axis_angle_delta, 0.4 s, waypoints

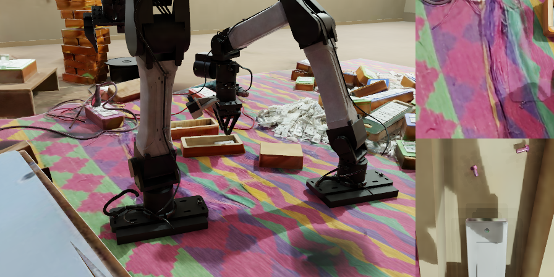R 308 -20 67, -1 -1 -100, 100 -4 -1, 38. L 274 270 321, 49 1 -87, -1 -100 -1, 95. Camera -664 317 462, 89 -26 -38, -28 -96 0

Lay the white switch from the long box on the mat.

right position: 0.2 0.2 -0.7; rotation: 0.71 -0.70 0.01 1.7; gripper: 3.7
